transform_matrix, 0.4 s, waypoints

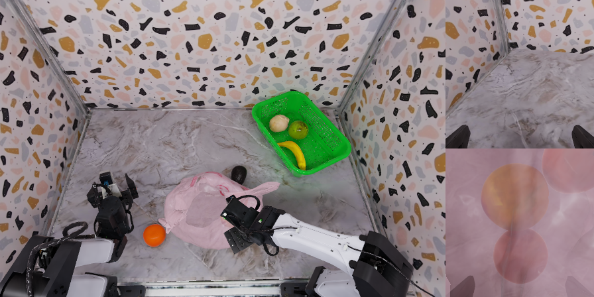R 170 -97 69, 23 10 -97, 49 -87 2, 86. L 332 335 122, 91 37 -18, 36 -93 -9, 94. Camera -82 -14 924, 56 -2 -83, -2 -100 1
right matrix: 0.843 0.488 0.226 0.170 0.477 -0.872 0.104 -0.097 0.248 0.020 -0.969 0.069; gripper: 0.086
left matrix: 0.200 0.360 0.911 0.332 -0.014 -0.929 0.370 0.335 0.980 -0.087 -0.181 0.122; gripper: 0.094

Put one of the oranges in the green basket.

right matrix: 0.838 0.496 0.228 0.182 0.482 -0.868 0.121 -0.090 0.258 0.009 -0.966 0.020; gripper: 0.087
left matrix: 0.200 0.361 0.911 0.332 -0.014 -0.929 0.371 0.335 0.980 -0.087 -0.181 0.122
